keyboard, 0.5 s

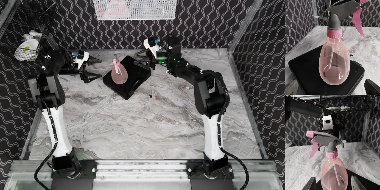R -41 629 574, -100 3 1, 1 6 100, 48. L -239 685 564, 98 15 12, 13 -1 -99, 93. Camera 852, -2 86 51, 100 2 0

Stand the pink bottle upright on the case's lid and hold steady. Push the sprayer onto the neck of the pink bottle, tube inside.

R> f2 w1
